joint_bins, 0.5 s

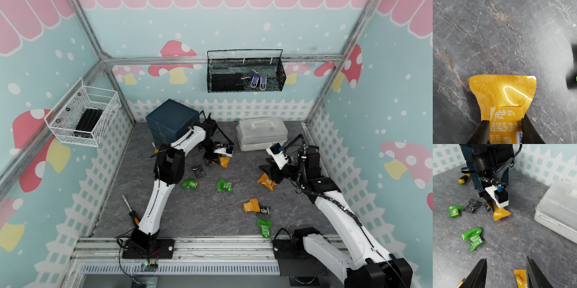R joints 9 53 41 -23 -32 -20, 277 -173 214, 61 62 -49, 71 -71 -1, 44. L joints -27 143 126 -69 26 81, 417 17 39, -13 -43 -89, -96 29 0, 30. Camera -136 30 859, 63 0 -78, 0 -100 0

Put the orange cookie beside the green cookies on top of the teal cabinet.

128 128 128 128 128 128 123 128 126 138 117 129 130 0
